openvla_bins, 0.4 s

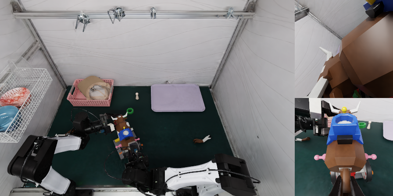R -76 255 740, -40 -41 82, 91 -25 32, 16. L -156 120 845, 92 -23 33, 18 97 17, 51. Camera 900, 0 -65 -76

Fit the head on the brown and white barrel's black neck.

126 127 128 130 120 115 0 104 145 116 126 137 142 145
